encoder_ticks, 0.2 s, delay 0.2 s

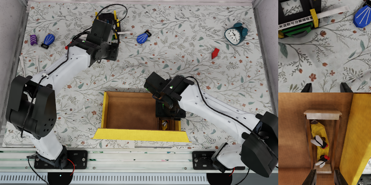R joints 48 93 66 -69 -5 50, 159 -104 79, -11 -2 -99, -3 -100 3, 28. L joints -23 110 78 -28 -1 -10, 437 124 89, 50 -18 -85, -23 -97 7, 36. Camera -6 11 867, 31 -1 -95, 1 -100 1
2598,3104,2800,1268,1995,2620,28,1787,3294,2936,1734,2034,1931,36

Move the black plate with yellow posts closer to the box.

2602,3085,2897,1192,2015,2618,27,1787,3294,2936,1734,2034,1931,36
